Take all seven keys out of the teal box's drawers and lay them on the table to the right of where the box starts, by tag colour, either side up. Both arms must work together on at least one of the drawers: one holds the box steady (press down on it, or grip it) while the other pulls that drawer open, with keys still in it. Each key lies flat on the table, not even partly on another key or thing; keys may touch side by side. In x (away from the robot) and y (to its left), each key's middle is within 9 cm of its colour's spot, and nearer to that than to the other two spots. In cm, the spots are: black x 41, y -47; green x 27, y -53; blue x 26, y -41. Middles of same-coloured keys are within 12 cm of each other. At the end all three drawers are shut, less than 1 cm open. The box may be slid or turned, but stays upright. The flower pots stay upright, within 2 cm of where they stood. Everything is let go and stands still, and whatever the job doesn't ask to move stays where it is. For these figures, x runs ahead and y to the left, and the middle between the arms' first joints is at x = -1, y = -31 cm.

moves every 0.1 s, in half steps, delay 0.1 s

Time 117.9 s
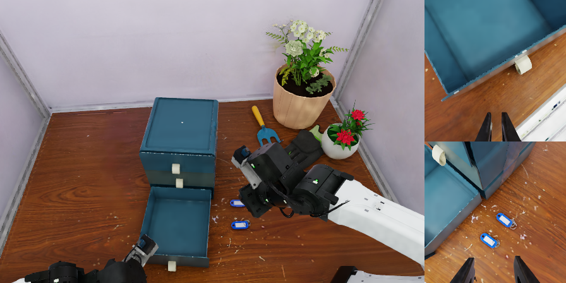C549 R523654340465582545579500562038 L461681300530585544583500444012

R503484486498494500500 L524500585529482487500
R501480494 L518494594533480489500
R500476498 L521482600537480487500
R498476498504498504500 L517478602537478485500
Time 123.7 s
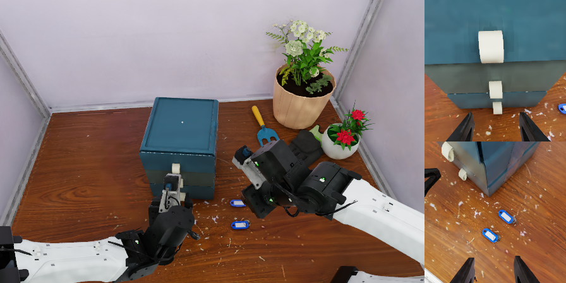C549 R523652338464583543576500564038 L478664347506536593600502492051

hold
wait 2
L502516526
L503528553
L506530565
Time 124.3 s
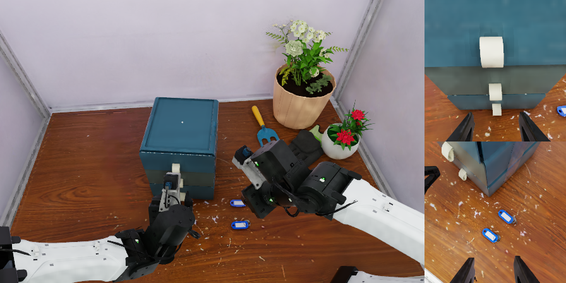C549 R523652338464583543576500564038 L478664348505536593600501494051

L508524565
L516506542502508498460
L520498524502510496460
L515502511502510498467
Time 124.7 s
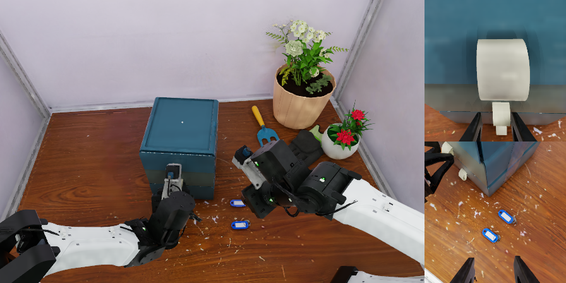C549 R523652338464583543576500564038 L478667356503537593600502496026

L509504509502508500482
L509504509502508500483
L509504509502508500483
L506508478502508500490
L501512450502508500490
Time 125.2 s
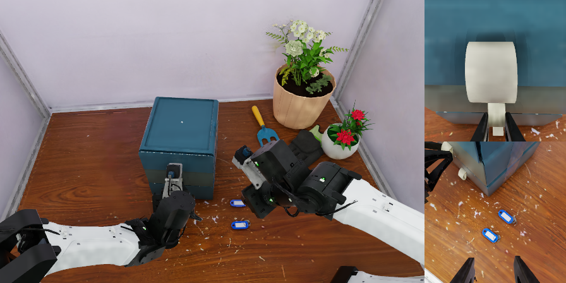C549 R523652338464583543577500564038 L478667356504536593600501496018

L495512423500506502490
L491512403
L490512411497502506490
L488512411497502506490
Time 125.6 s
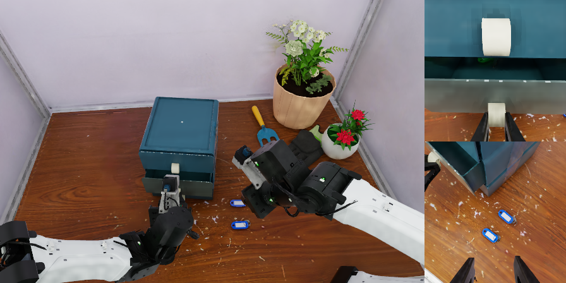C549 R523652338464583543577500564038 L478667348505535594600499494018

L488510411497502506490
L488510415497502506490
L486510412497502506490
L484510408497502506490
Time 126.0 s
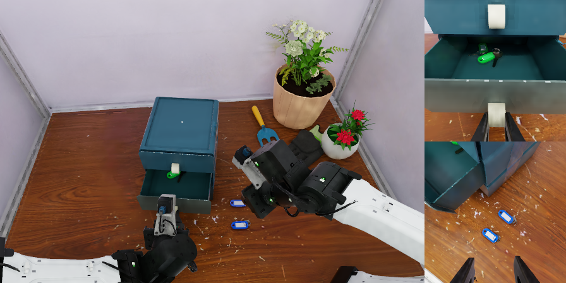C549 R523652338464583543577500564038 L477667334505535594600499494018

L484510414497502506490
L484508416497502506490
L483508424497500506490
L482508428497500506490
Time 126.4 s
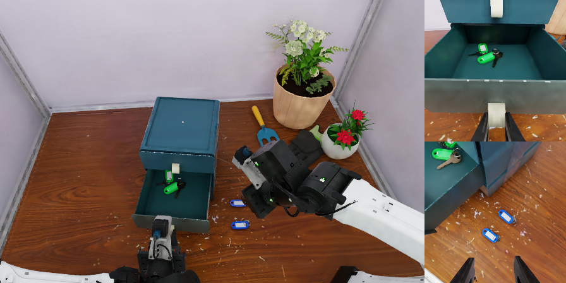C549 R523652338464583543577500564038 L476667322507534594600499493018

L483508440497500506490
L484506450497498508490
L486506459497498508490
L487506465497498508490
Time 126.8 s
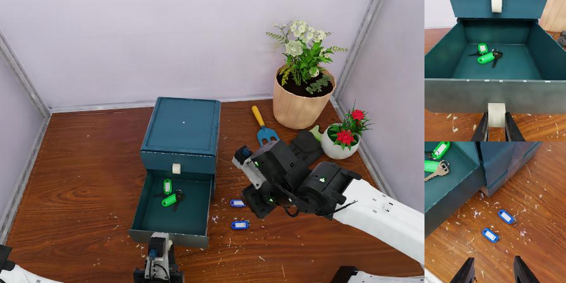C549 R523652338464583543577500564038 L476667312507534594600499493018

L487506471497500506490
L488506475497500506490
L490504477497500506490
L498504482497500506490
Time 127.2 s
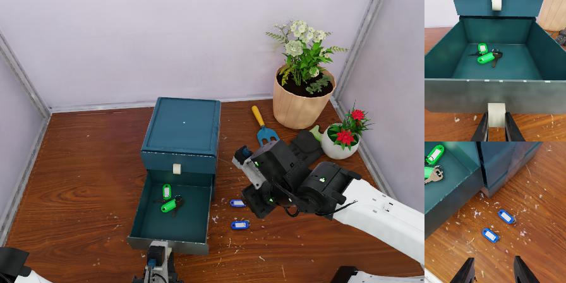C549 R523652338464583543577500564038 L475667308507534594600499493018

L503504488497500506490
L503504492497500506490
L501504492497500506490
L499504492497500506490
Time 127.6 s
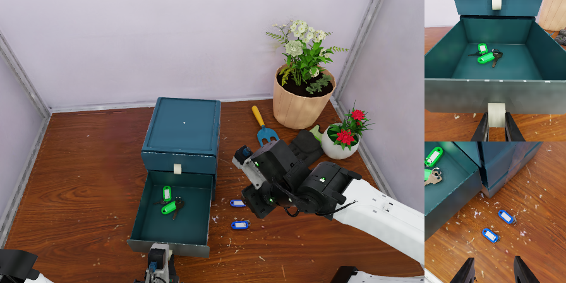C549 R523652338464583543577500564038 L476667307506534594600499494018

L499504492497500506490
L497504494497502506490
L497504494497502506490
L497506494497502506490
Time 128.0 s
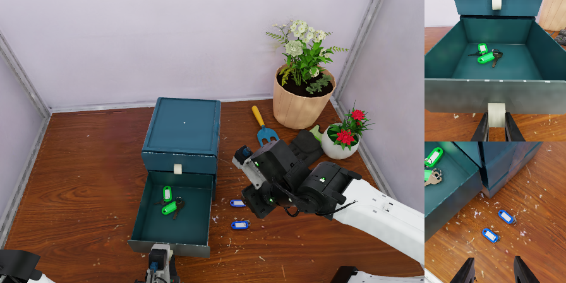C549 R523652338464583543577500564038 L476667307506534594600499494018

L497504494497502506490
L497504494497502506490
L497506494497502506490
L497504494497502506490
L497504494497502506490
L497504494497502506490
L497504494497502506540
L497506494497502506540
L494504495497502506540
L490502501499498506510
L490500503501498506505
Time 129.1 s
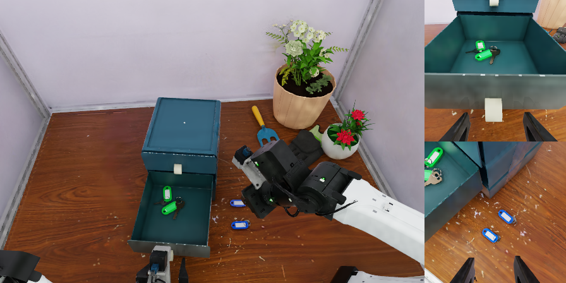C549 R523652338464583543577500564038 L477668306508536593600498493063

L490500503501498506500
L488500505503498508500
L488500505503500508500
L487480489489500509500
L486458473473502510500
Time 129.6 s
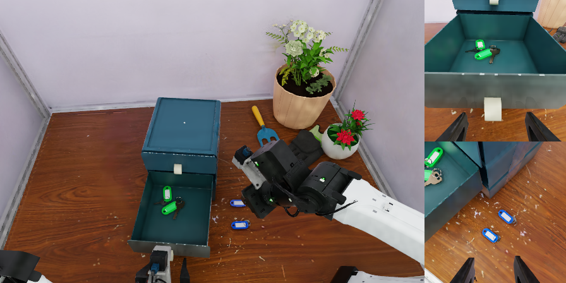C549 R523652338464583543577500564038 L477668305508537593600497493065

R472490497500494500517 L480438472469506507487
R444482497500490500517 L468432481471510507487
R420474495498486500509 L455442492478512516493
R434478496498490500500 L460464496486512521500
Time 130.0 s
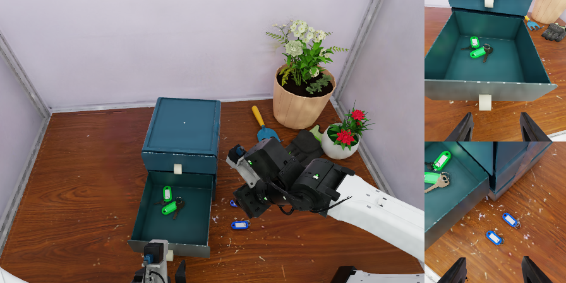C549 R518650338462583541574501567055 L479658301515550586599488490053

R438486496500492498522 L453468510488510521484
R436492496500494498523 L440468525490506521483
R422494497500494496513 L429458534490506517490
R438494500 L439466533493504515500
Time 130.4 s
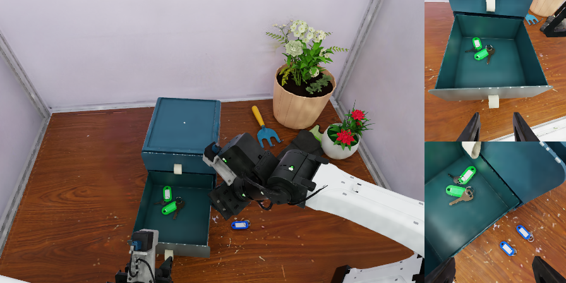C549 R506647337459583537569502572077 L474651301518557580598488486037

R440502503500500498507 L439474533494504520486
R438512502500502496507 L434484536494502522486
R421520503500500496500 L426482541492502521492
R436518502 L439484531492502517500
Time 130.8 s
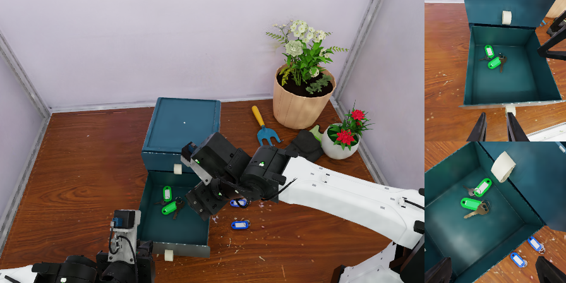C549 R494648337459584535567502574083 L465646307516560578599489488023

R443530505500502498500 L439488529492504517489
R447538509500504498500 L433494532490506517489
R439548510500502498500 L424496539488502517494
R445558513500502496500 L422498535489506513500
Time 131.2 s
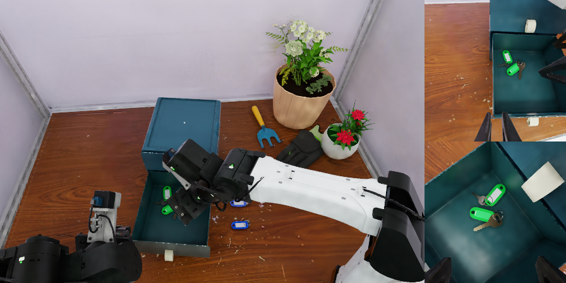C549 R485654336462587532566502575083 L453643313511564576599492492013

R454558518502504498500 L431506532489512515500
R462552523504506498500 L439512531489516515500
R472532520504504500500 L443518527489520513500
R481514512506504503500 L447524525491524511500
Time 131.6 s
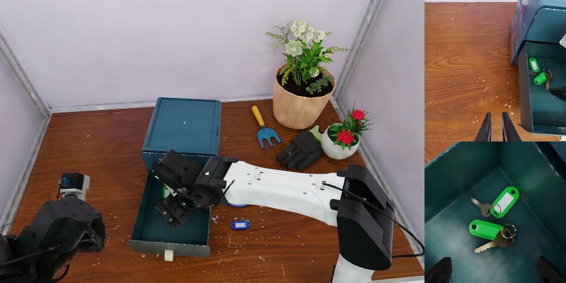C549 R479664338465589530567501574083 L437641319503568573600495501013

R489498509506502505500 L456524524493526509500
R491494507506502505500 L482520518495530506500
R493496505 L492514517500532502500
R496496504 L494512518504528500500
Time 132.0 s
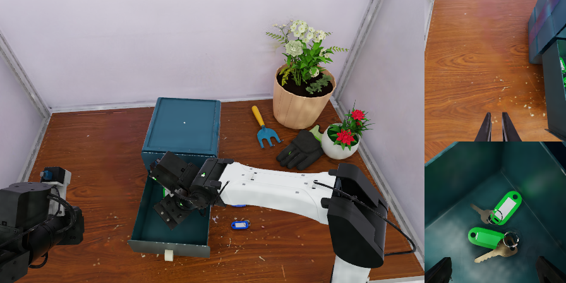C549 R478666339465588531568501574083 L426644322500572569600500500013

R498498504 L482514516504518500500
R498498504 L487514515504518500500
R498498504 L493510515504516500500
R498498504 L493510515504514500500
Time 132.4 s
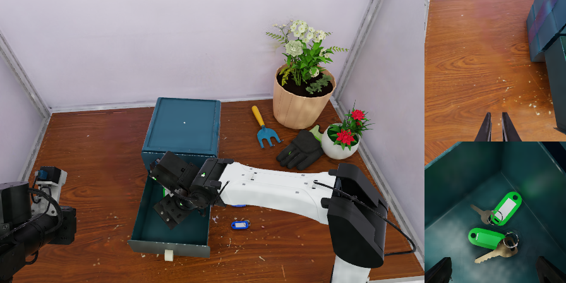C549 R477666339464588531568501574083 L422645323503572569600500496013

R498498504 L495512516504512500500
L491512515504508498500
L489512515504508498500
L489510513502506498500
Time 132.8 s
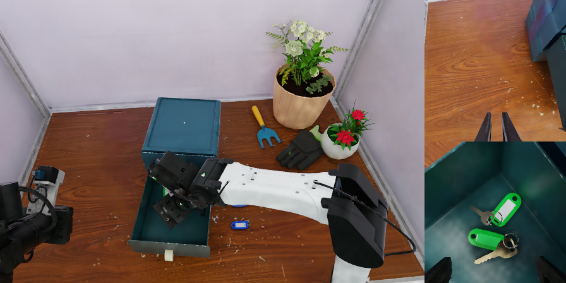C549 R477665339464588532568501574083 L421645324505571570600501493013

L495510512502506498500
L501510510502506498500
L501508510
L499508508
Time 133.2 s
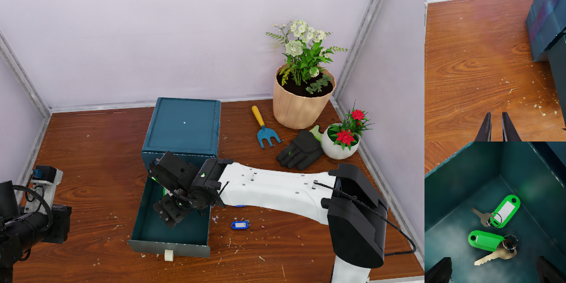C549 R477665339464587533568500573083 L420645325506571570600501491013

L499508508
L497508508
L497508508
L497508508
L497508508
L497510508
L497510508
L497510508
L497508508
R492520503 L497510508
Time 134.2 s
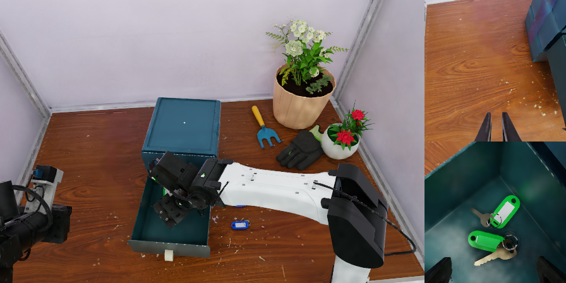C549 R477665340464587533568500573083 L420645325506571570600501490013

R481538508500496500500 L499506506
R479544510 L499506506
R483548511 L499504506
R494538503 L500504504
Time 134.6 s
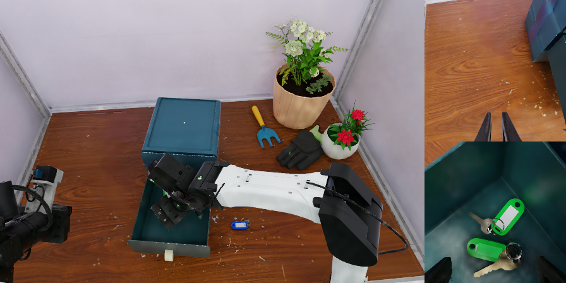C549 R475669340464587533568500573083 L419646325506571570600501490013

R498530500 L500506504
R500520498 L500506504
R504520496 L500506504
R509520493497498494460 L500504504
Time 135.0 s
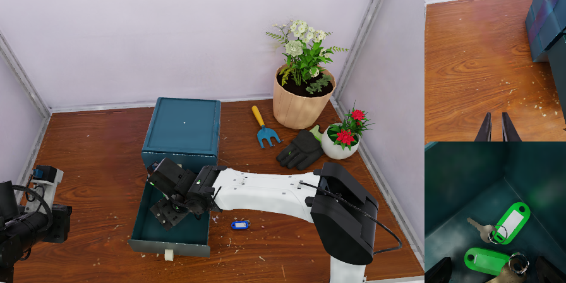C549 R474671341462586535568501573083 L419646325506571570600501490013

R509520491495496493460 L500504504
R511520491495496491460 L500504504
R511520491495496491460 L500504504
R511520491495496491460 L500504504
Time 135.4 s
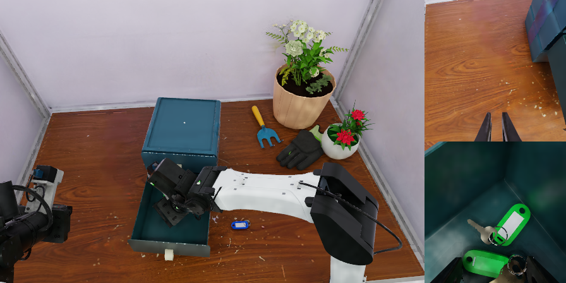C549 R474671341461585535568501573063 L420646325507571571600500490013

R511520491495496491460 L500504504
R511500491495496493490 L500504504
R509480491495496493490 L500504502
R513458487496496496490 L500504502
R515438485498496502490
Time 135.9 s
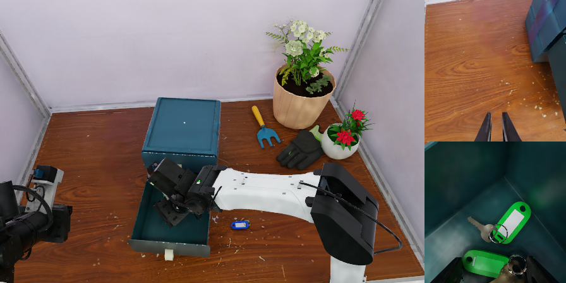C549 R474671341463586534568500573063 L420646325507570571600500490013

R519410486503496510490 L500504502
R524382484506498519490
R539372490510500523490
R555380495510504523490
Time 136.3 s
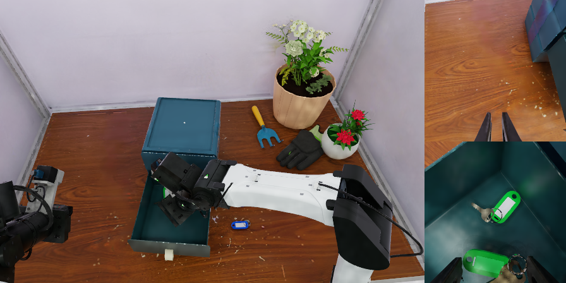C549 R479662338462586534567501574063 L420647325507571570599500490013

R546424498507502515490
R528460501503502508490
R510486505
R506494505
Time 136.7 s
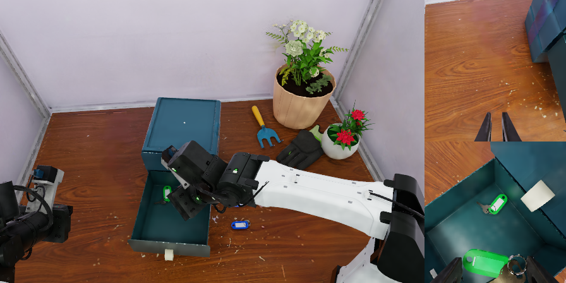C549 R484650337456582537568503574063 L420647326507570571600500490013

R501490506
R501488506
R501488506
R501488506
R501488506
R499486508
R499486508
R499486506
R499486506
R499486506
R526482518501506506490
R553476531503514506490
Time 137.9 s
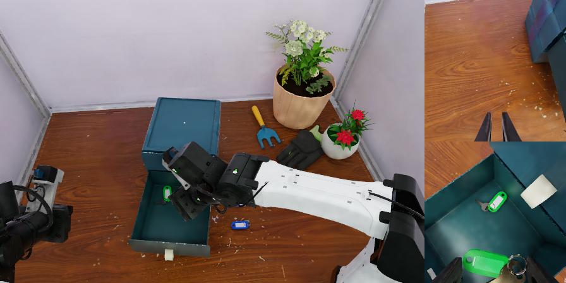C549 R485651337456582536568503573063 L420647326507570571600500490013

R575468541503520508490
R579462541505522511490
R579464539505522511490
R579476535503522508490
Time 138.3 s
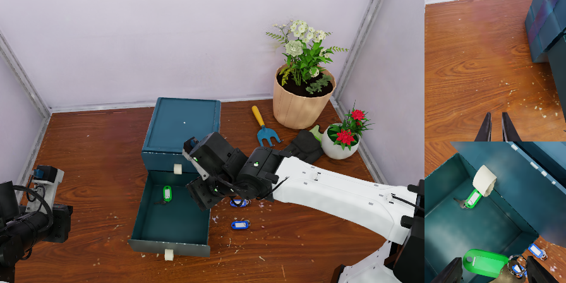C549 R496649343459581541575504566063 L420647326507570571600500490013

R579488535503524506490
R579496537501526506490
R577500537501526506490
R571510539502526504490
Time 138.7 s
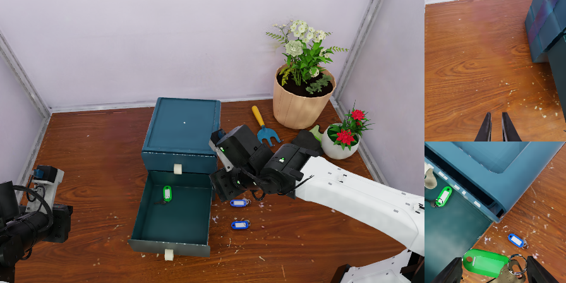C549 R510650349465581547583504555063 L420647326507570571600500490013

R565520536504524504490
R559526537504524504490
R555532537506522505490
R551532539508522505490
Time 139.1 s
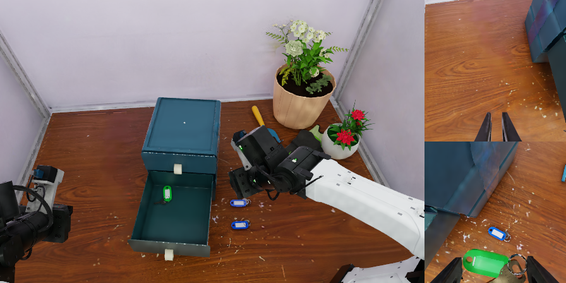C549 R521656352473583548589503545063 L420647326507570571600500490013

R547534536508520505490
R545536536508518503490
R545538536510518503490
R545542534508516501490
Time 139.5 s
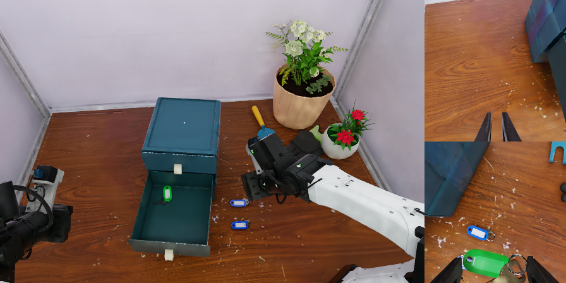C549 R532667356481585549594502534063 L420647326507570571600500490013

R545548530508516499490
R543550530506516499490
R542552528506514499490
R528532527508510499490
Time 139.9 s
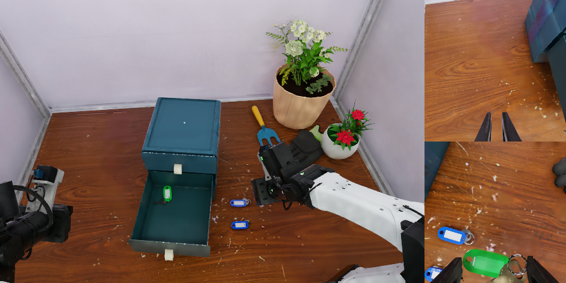C549 R540677357487587548597500526063 L420647326507570571600500490013

R520524526508510501490
R514520525508510501490
R518526524506510501490
R520526520504512500490
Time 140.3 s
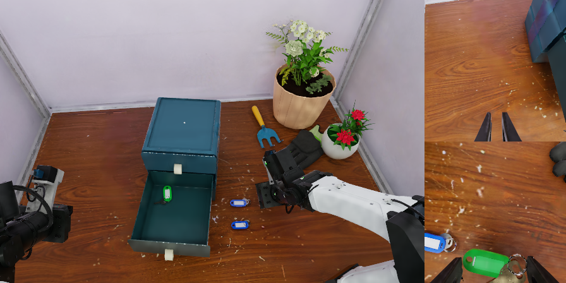C549 R544683358489587548597500522063 L420647326507570571600500490013

R514512519506510501490
R506508521506508503490
R504508518506508503490
R505512516504510502490
